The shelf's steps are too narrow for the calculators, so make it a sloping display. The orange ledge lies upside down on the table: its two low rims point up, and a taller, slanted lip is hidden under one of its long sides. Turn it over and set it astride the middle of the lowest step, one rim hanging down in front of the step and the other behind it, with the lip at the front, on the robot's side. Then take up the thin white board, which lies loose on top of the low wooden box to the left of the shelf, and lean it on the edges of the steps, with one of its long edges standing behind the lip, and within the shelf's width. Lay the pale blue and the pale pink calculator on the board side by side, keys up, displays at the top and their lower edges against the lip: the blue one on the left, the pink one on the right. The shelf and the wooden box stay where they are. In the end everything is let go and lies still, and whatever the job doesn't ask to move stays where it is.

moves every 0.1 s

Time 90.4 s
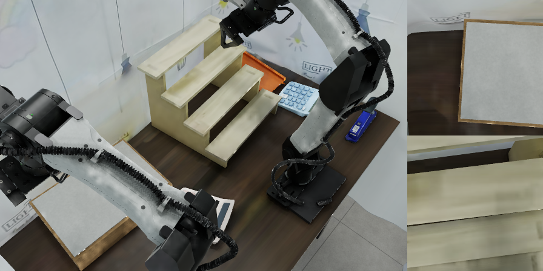C551 R521644449465587534571501570094 L426646348465588531567500574094

R502503508503498499460 L500500500500500500460
R504505517506496497460 L500500500500500500460
R515516532506498494460 L500500500500500500460
R526524545506501492478 L500500500500500500475
R536535555504503490488 L500500500500500500484
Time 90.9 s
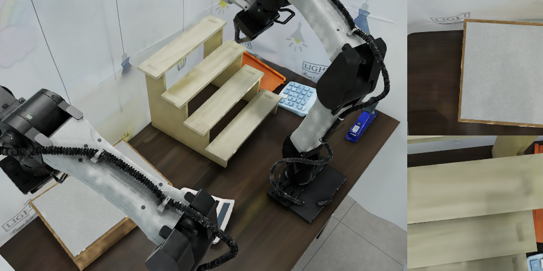C551 R527650456471589536572496570034 L426646348465588531567500574032

R540539559503503488500
R542539562504503488500
R542538563505503488500
R539541562505503489500
R536544561504503489500
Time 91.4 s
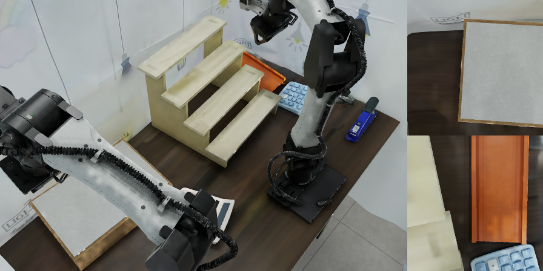C551 R544668478487592536576486564034 L426646348465588531567500574030

R527546555503502489500
R521547550502502490500
R512543538501501492500
R508538529500501493500
R505528519500501495500
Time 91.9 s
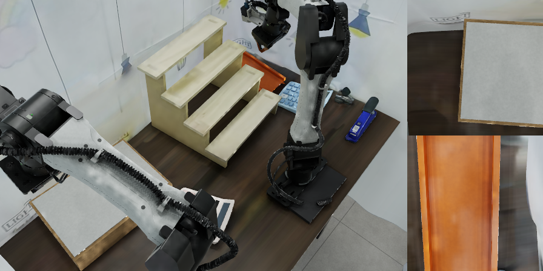C551 R549686492497594534575480564034 L426646348465588531567500574030

R504520513500501496500
R502512508
R502508505
R502507503
R502507502
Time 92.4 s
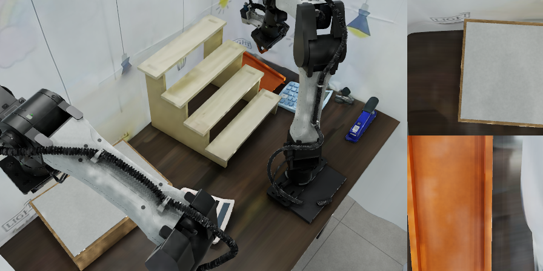C551 R550689495499594535575478563034 L426646348465588531567500574030

R502507501
R502507501
R501506501
R501504501
hold
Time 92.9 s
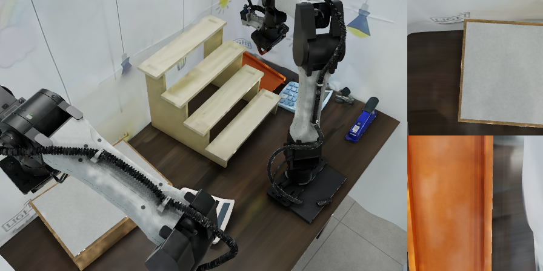C551 R550690495500594534574478563034 L426646348465588531567500574030

hold
hold
R499504509503499500500
R499509519506499501500
R502526523505499501500
R504541522502500500500
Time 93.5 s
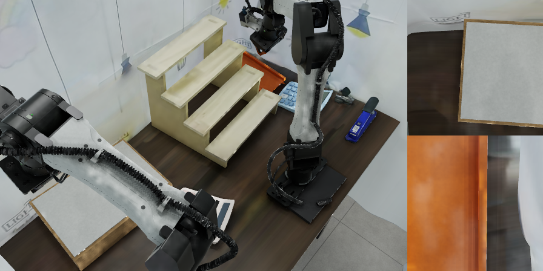C551 R550696499500593536574476563034 L426646348465588531567500574030

R506543520
R507538519500501501500
R505527517
R504521515502500501500
R502516510
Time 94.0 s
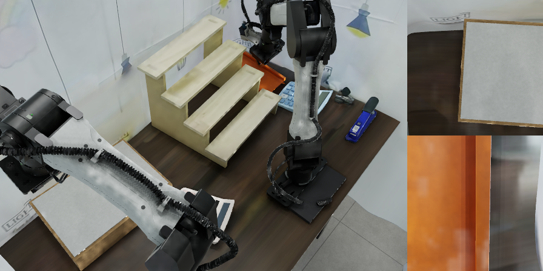C551 R551711503501594534574477563034 L426646348465588531567500574030

R502515506500500501500
R502509503
R502505502
R502502502
R502501501
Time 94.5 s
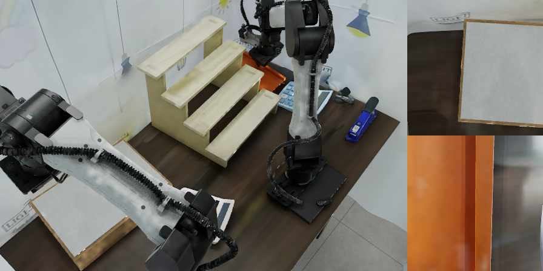C551 R551713505501594534573476564034 L426646348465588531567500574030

R502501500
R502501500
R502501500
hold
hold
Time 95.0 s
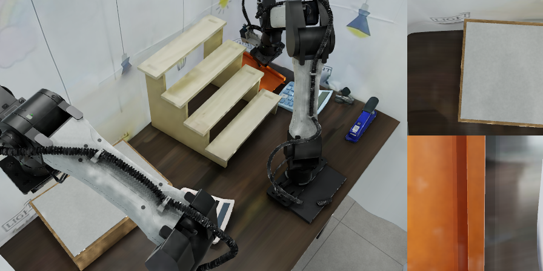C551 R552714505501594534574477563034 L426646348465588531567500574030

hold
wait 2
R499500500500500500465
R499500500500500500465
R499500500500500500486
R499500500500500500492
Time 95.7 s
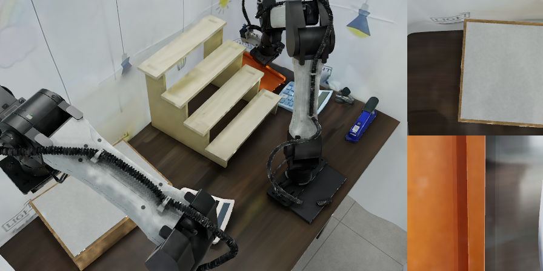C551 R552714505500594534574477563008 L426646348465588531567500574030

R499500500500500500492
R499500500500500500492
R499494494497499500492
R498487489494499499492
R492467500499495501492
R486447512505492503492
R491425517516490508492
R498409516525488512492
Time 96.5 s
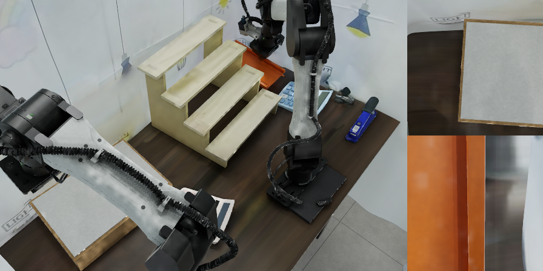C551 R550705507495593536571478567008 L426646348465588531567500574030

R506393504533486514492 L506500512505504497500
R515380499540487516492 L513499525511509495500
R513379491545485514492 L527501543516516490500
R507382487548482513492 L538503557519523485500
R493396475548478508492 L547500565520528481500
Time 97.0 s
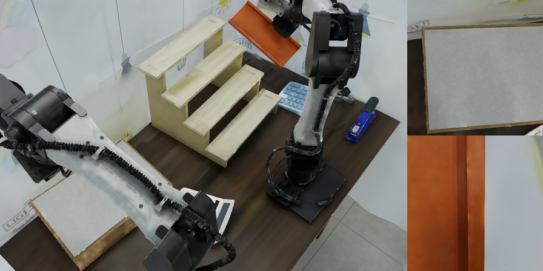C551 R558672502475569567568463563008 L433646358479587545577486563030

R484405466548476504492 L550497568521529479500
R470420455547473500492 L552493568520530477500
R461429449547471497492 L554487567521531477500
R455440444547470495492 L555480565522531477500
R453447440547470493492 L556476563522531477500
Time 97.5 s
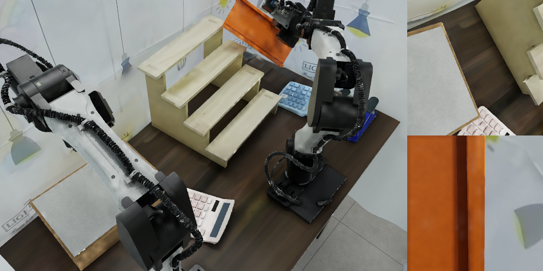C551 R549657482452536580551438559008 L452648383523577560584453528030

R450454438547471492492 L557474561523532476500
R449457436548471491492 L557473559523532476500
R449463436547472491492 L555476559522531476500
R453467436547473492492 L554477559521529477500
R456475439544475494492 L551483558519525480500
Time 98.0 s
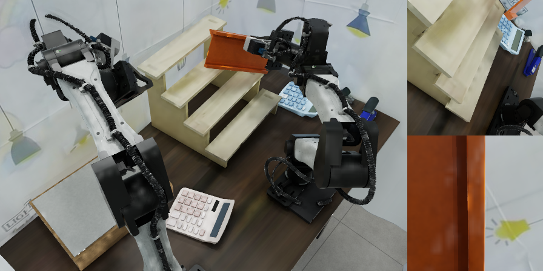C551 R531654459427509568526412540008 L471645407563553557570430488030

R460481441541477495492 L548488556517521483500
R466486450534480497492 L543493539512514488500
R472488458529483498492 L538496525507509490500
R482486470523489500492 L529495511504506492500
R488486478519492501492 L522498504502504493500
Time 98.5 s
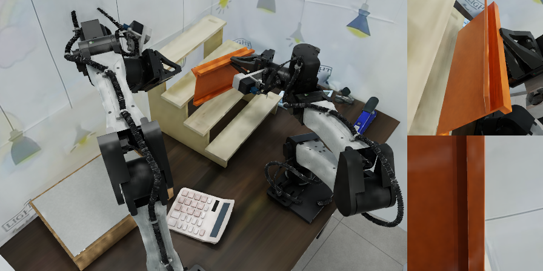C551 R518658443412497548514403521008 L486648421576543550560425473030

R495483486515496502492 L514494500502503495500
R498480490513498503492 L510492498503502495500
R500479492512499503492 L509488497503502496500
R500480493511499503492 L509488496503503496500
R500481493510500503492 L509486495504503496500
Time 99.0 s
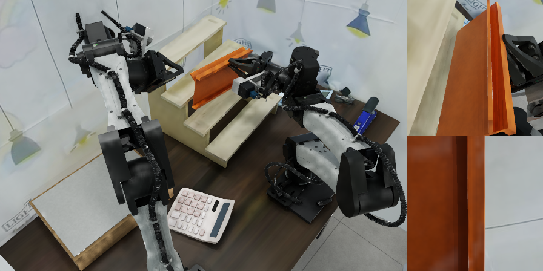C551 R517657441411495545514402517008 L487649422576542550559424473030

R500482493510500502492 L509486495504503496500
R500486495508500502492 L508487495503503497500
R501490497506500501492 L506490496502502498500
R501494499503500501492 L504494497
L501497498
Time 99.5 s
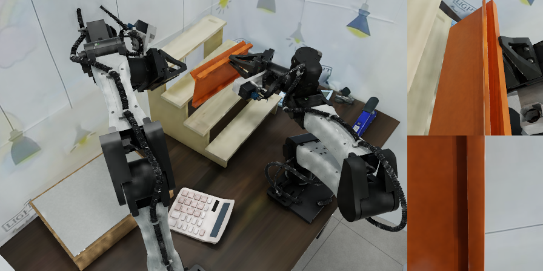C551 R517653439411490544516402509008 L489646421578538549556423470030

L500498499
hold
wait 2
L502500506502499501500
L505499512504498502500
L511501515504498502500
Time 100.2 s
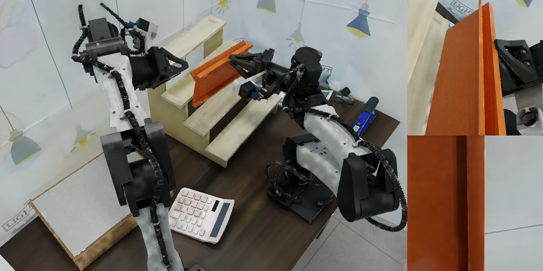C551 R517653439411489544516402508008 L490645422579537549556423468030

L514505515504498502500
L514510514502498502500
L511513514501497502500
L508513512501497502500
L507512510501497503500
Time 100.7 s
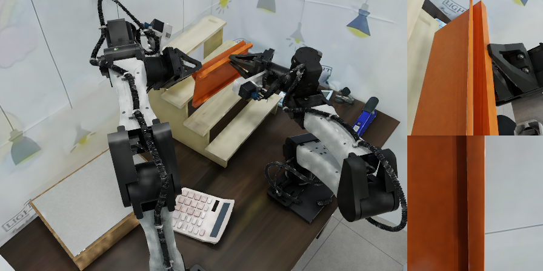C551 R517653439411489544516402508008 L498648424580536548554422468030

L502508508501497503500
L499505507502497503500
L496504506502497503500
L495505505502497503500
L495505505501497503500
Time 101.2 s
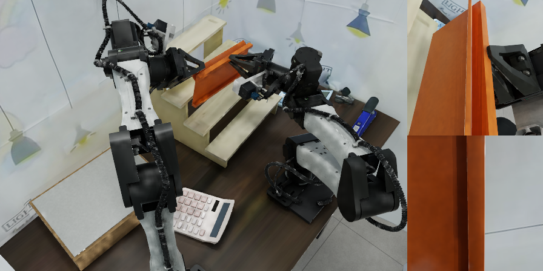C551 R517653439411489544516402508008 L499648424580536548554423467030

L495505505501497503500
L496504505501498503500
L497503504
L498502502
L499502501
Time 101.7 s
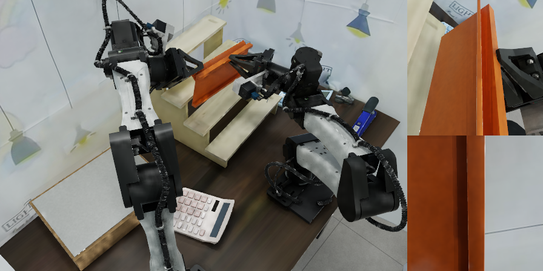C551 R517653439411489544516402509008 L498649426578537550557424468030

hold
hold
hold
hold
L500501500500500500470
L500501500500500500470
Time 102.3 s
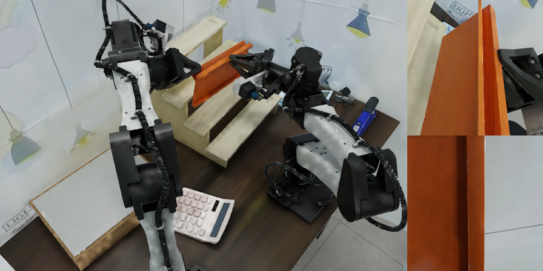C551 R517653439411489544516402509008 L498650426578538551557425468007

L500501500500500500489
hold
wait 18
R500500500500500500520
R500500500500500500520
R500500500500500500516
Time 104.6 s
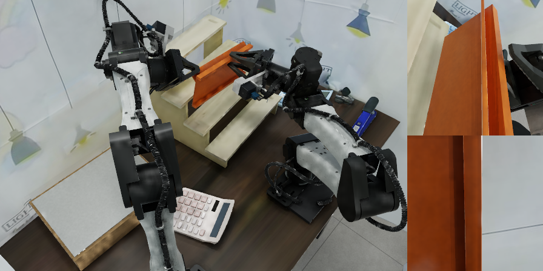C551 R517653439411490544516402509026 L498650426578538550558425468004

L500497500
L500497500
L500497500
R503503490497495500500 L500497500
R507507480494490500500 L500497500
R519511482489495501500 L500498500
R526516487483499502500
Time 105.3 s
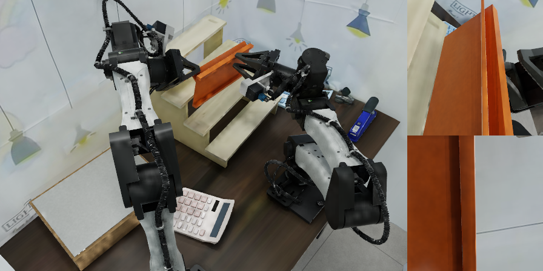C551 R521652437410489543516402510026 L498650426578538550557424468004

R535522502472508506500
R540528514461515511500
R544530522454520517500
R544527524452523521500
R543523523452524524500
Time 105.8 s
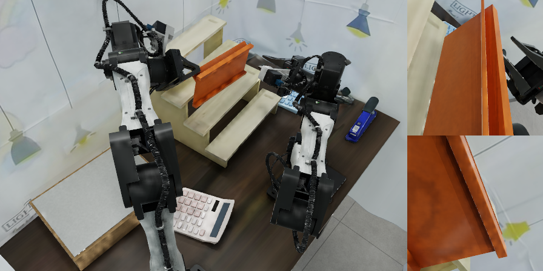C551 R540660445427501568536416541026 L498650426578538550557424468004

R543523523452525526500
R544527521451527526500 L499497506508498507497
R545530520451529526500 L499496512517495515497
R545529516451529526500 L511497505525495523497
R546530512451530526500 L523500495530495528497
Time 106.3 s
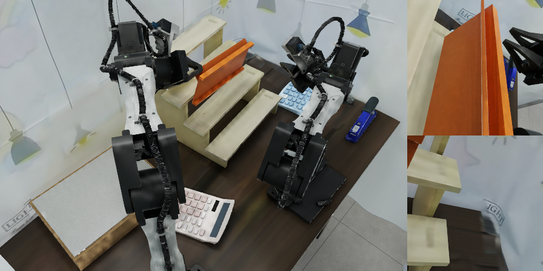C551 R558668455450527582573463557026 L501650425573540555565435461004

R547529509452530525500 L532502487534495531497
R546528506452530525500 L532503487537494533497
R544525504455529523500 L528506490539492534497
R543523502457527522500 L524508493541490534497
R538520500462524520500 L521513495542490533497
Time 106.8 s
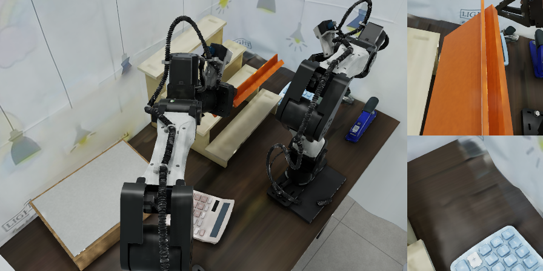C551 R577677462465560572593515533026 L521656411562541567578480441004

R534516499467522518500 L518514496542489533497
R526512498474517514500 L513515498542489532497
R521510498478514512500 L510514498543488532497
R514506497484510509500 L506516501540489532497
R509503497489507507500 L505518503537489531497
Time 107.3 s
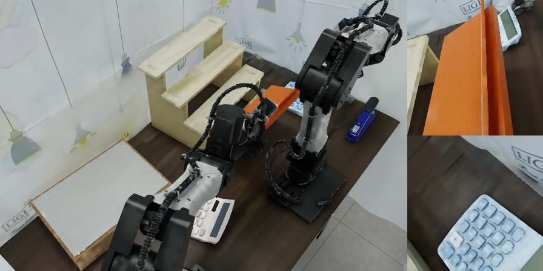C551 R588681464468574560594533509026 L534673401550537578572533438004

R503501495493505505500 L507514510533491526497
R500500495495503504500 L510515515528492521497
R500499495496502504500 L498523519520492515497
R500498496497502503500 L485528520514490511497
R500498496497502503500 L477523519510489507497
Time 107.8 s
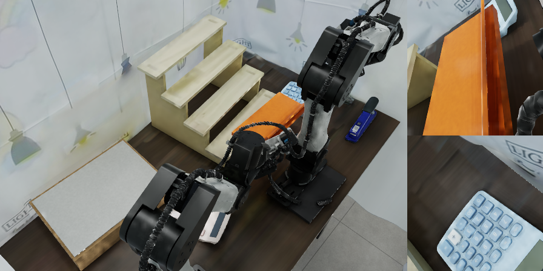C551 R589682464468575558594535506026 L541687401545534582557560444004

R499498496497502503500 L477517516507490504497
R499498497498501502500 L478503515508490501497
R499500498 L481496513508491500497
L485496510507492500497
L485498508506492500497
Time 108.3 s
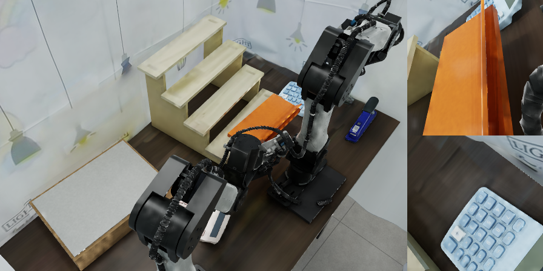C551 R588681463468575557593537504026 L539690403543533584557562446004

L485499508505492500497
L485500508505492500497
L486500507504492500497
L490496506504494500497
L495493504504496499497
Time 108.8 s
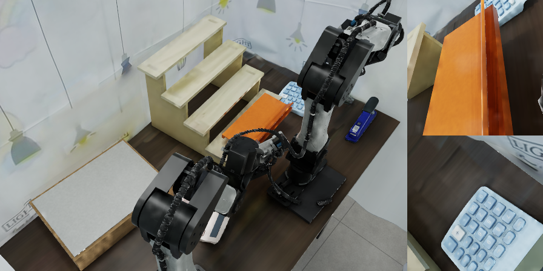C551 R588681463468576557593537504026 L535691405538532587559564451004

L498493503504498499497
L500496502
hold
L501502499
L501502499
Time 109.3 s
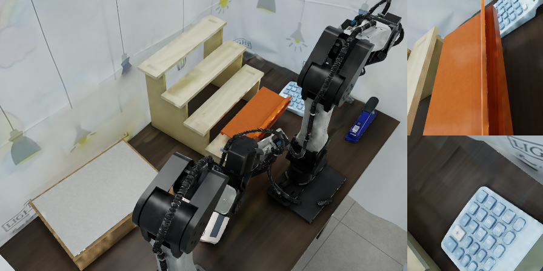C551 R588681463468576557593537504026 L535689406536528589561565454004

L501502499
L501502499
L501502499
L501502499
L501502499
L501502499
L501502499
L501502499
L501502499
L500502499
L500502499
L498502502501502499497
L495502506503503498497
L489510509502502498497
L485512511502501498497
L488511509501501497497
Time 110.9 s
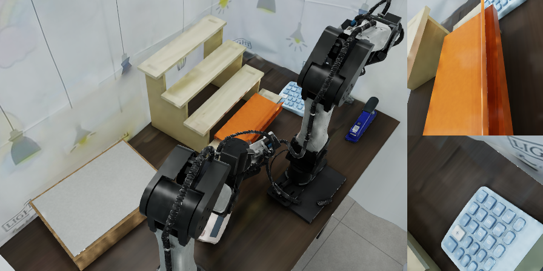C551 R588681463468576557593537504026 L530696408535532588560564453004

L492510507500501495497
L496506504498501494497
L499503502497501492497
L499502500496500493497
L500502500497500493497
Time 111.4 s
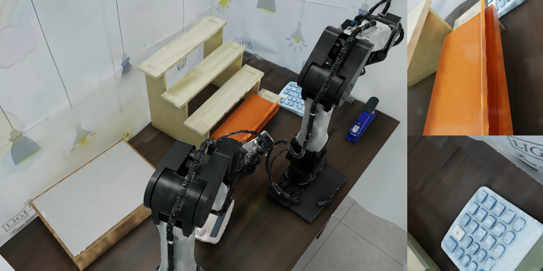C551 R588681463468576557593537504026 L528698410537531588563561452004

L500502500497500495497
L501502500498501496497
L501501500498501496497
L501502500498501497497
L501502500498500497497
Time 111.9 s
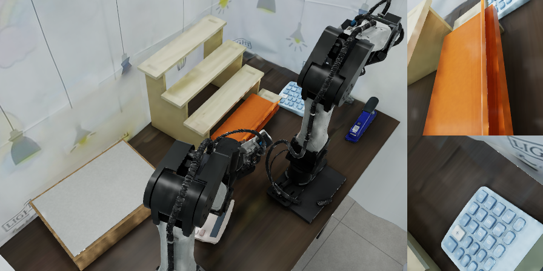C551 R588681463468576557593537504026 L528698410538531587565558451004

hold
hold
L501502500
L501502500
L501502500
L501502500
hold
L501502500
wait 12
L500501499500500501523
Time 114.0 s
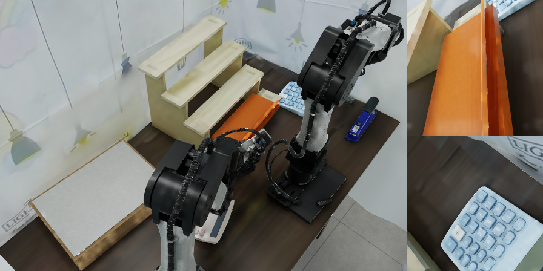C551 R588681463468576557593537504026 L528698410538531587566557451006

L500501499500500501523
L499501499500500501517
L499497501
L499496501
L499495501
L499495495500500500500
L499495489498499501500
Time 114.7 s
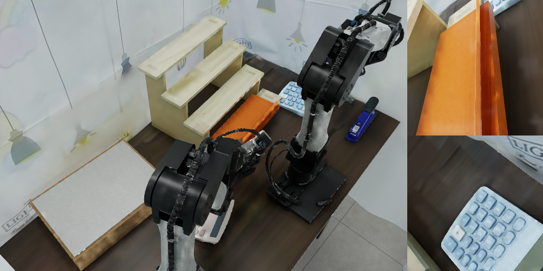C551 R588681463468576557593537504026 L528700409538533586565556449025

L490491477496496497500
L480486467495493493500
L465486465493485486500
L453488472492477481500
L443493481490471477500
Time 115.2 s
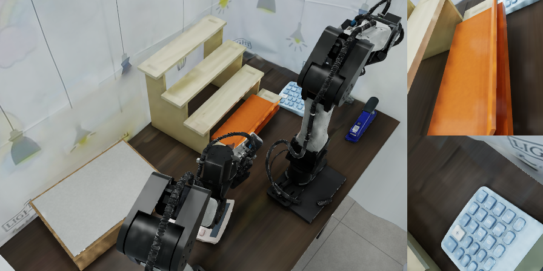C551 R588681463468576557593537504026 L520692399533532589577545455025

L436498487489467474500
L434503489488465473500
L435506488488465472500
L436508487489465472500
L437510486489465472500
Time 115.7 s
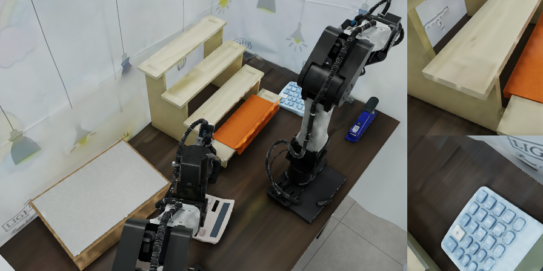C551 R588681463468576557593537504026 L496688397506534594599512489025

L439511485490465472500
L440510485491465472500
L441505486493465472500
L441499488495464472500
L443494488496464473500
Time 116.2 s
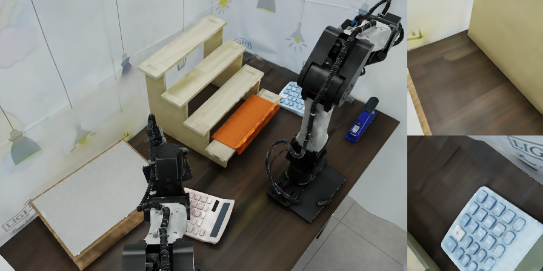C551 R588681463468576557593537504026 L473692393481547586593480531025

L444493487497464473500
L446495484496464474500
L447498482496464474500
L449502480495464473500
L450505478494464473500
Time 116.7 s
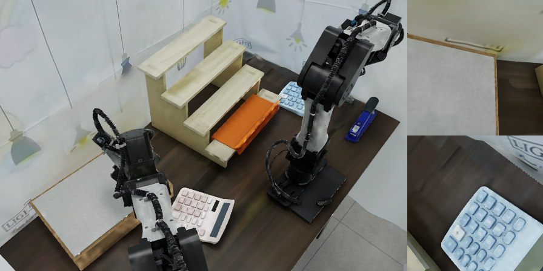C551 R588681463468576557593537504026 L451689388462559571559457568025

L453505477495465473500
L455504477495466473500
L457505476496466472500
L459506476496466472500
L462507475496465472500
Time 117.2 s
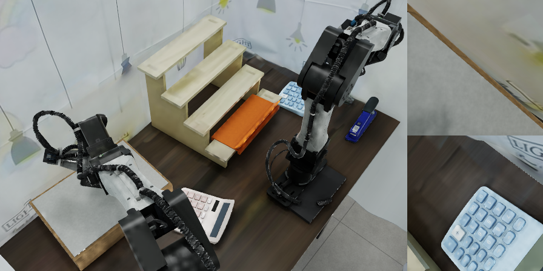C551 R588681463468576557593537504026 L431689382456575549509449586025

L463507474495465472500
L464507473496465472500
L465508472496465472500
L466509472496465472500
L467510474496466472500
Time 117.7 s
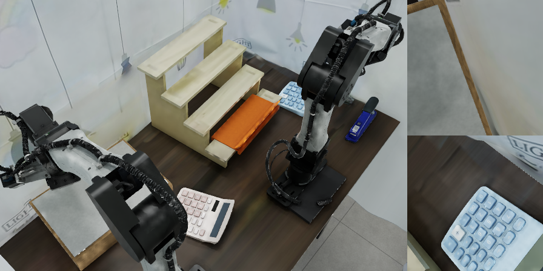C551 R588681463468576557593537504026 L412689376464588530456455578025

L462510480498469478500
L459510486500473483500
L472521490499481486500
L484532493497487488500
L499533492496493490500
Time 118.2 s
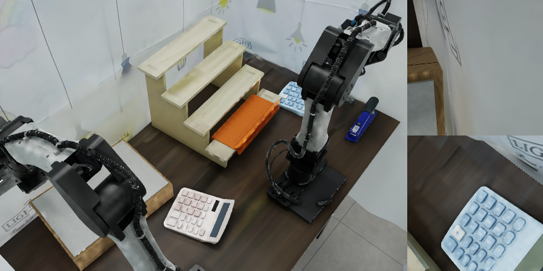C551 R588681463468576557593537504026 L396695374472593522431464562025

L504528493496496492500
L504515493497497495500
L503510493497498496500
L503510493497498497500
L503510493497498497500
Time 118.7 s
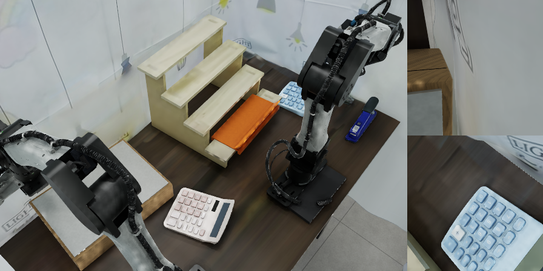C551 R588681463468576557593537504026 L397698374474594521429467562025

L503509493497498497500
L503509493497498497500
L503508493497498497500
L503507493498499498500
L503505493
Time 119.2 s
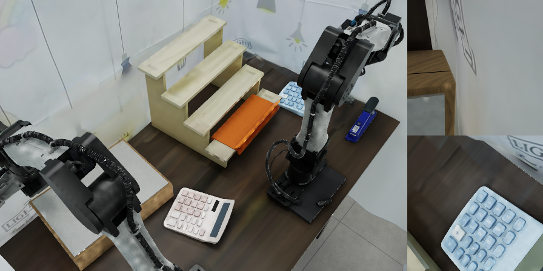C551 R588681463468576557593537504026 L397700374475595521428468561025

L503504494
L503502496
L502500498
L501500498
hold
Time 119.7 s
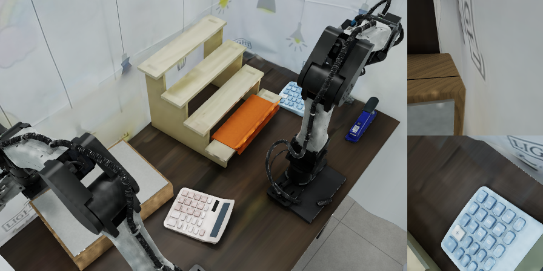C551 R588681463468576557593537504026 L397701373476595520427469561025

hold
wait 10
L499504500500500500474
L498509500500499501474
L498513500500499501491
L498514501
